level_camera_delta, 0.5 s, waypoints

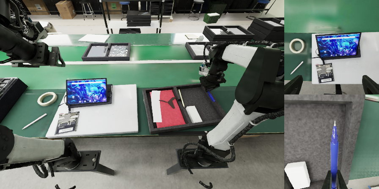R 367 477 412, 19 98 3, 97 -19 13, 8. L -354 264 357, -3 87 49, 100 1 5, 94. Camera 588, 0 78 62, 100 0 0

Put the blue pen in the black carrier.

R520535515499495499493 L500500500
